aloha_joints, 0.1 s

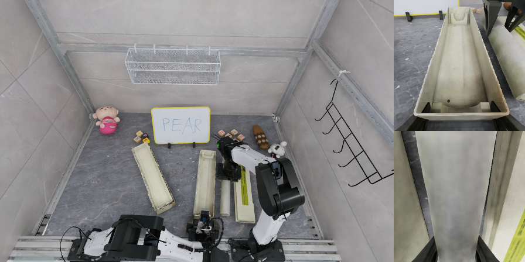R joints 18 100 62 -52 0 25, 281 -208 39, -1 0 -100, -12 -99 0, 41. L joints -96 131 79 -41 -67 -93, 116 -100 27, 91 -8 -41, -9 -100 0, 79. Camera -119 -53 869, 64 -2 -77, 0 -100 2
[-1.675, 2.294, 1.381, -0.715, -1.167, -1.616, 0.85, 0.320, 1.748, 1.084, -0.904, -0.006, 0.430, 0.44]

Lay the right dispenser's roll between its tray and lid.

[-1.675, 2.294, 1.381, -0.715, -1.167, -1.616, 0.76, 0.322, 1.761, 1.048, -0.858, -0.008, 0.417, 0.28]
